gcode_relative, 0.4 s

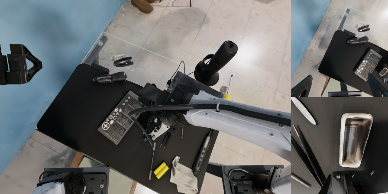R 211 -2 18, 0 -2 -100, 73 69 -1, 19. L 279 348 317, 48 -2 -87, -2 -100 1, 92. Camera 118 85 587, 32 -2 -95, -1 -100 2

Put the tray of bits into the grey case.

T1 G91 G1 X-0.4 Y-0.3 Z16.1 A1.3 B0.5 C0.2 S20.4
